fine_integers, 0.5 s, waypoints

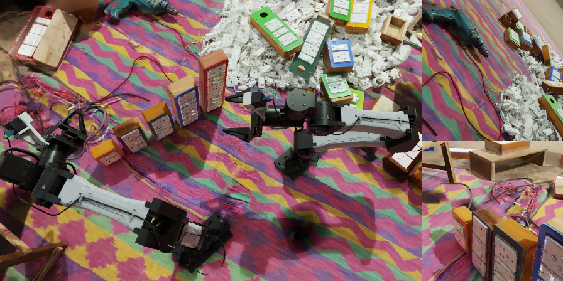R 192 -35 302, 70 70 -12, 71 -70 0, 89. L 430 294 342, 67 -71 -23, -41 -61 68, 93. Camera -26 212 1073, 24 -20 -95, -65 -76 0
19192,-3531,30169,-18772,-7806,-16616,8944,42980,29357,34219,19409,-388,10824,9333

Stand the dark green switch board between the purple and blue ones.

19226,-3492,30815,-18507,-7801,-16901,8823,42997,29357,34190,19408,-381,10811,9458
